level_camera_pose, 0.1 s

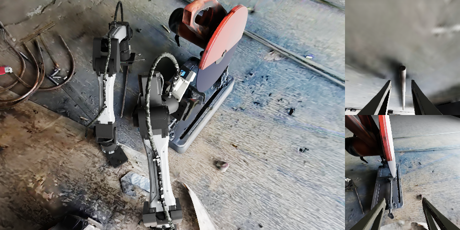R 44 746 517, 57 52 63, 74 0 -67, 70. L -230 1152 950, 0 98 -17, 100 0 -3, 40. Camera 1169, 0 86 52, 100 0 0
R511687379557552563574500433070 L443788487500598483600500497040

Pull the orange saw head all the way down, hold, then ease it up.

L443789487500598482600500499041
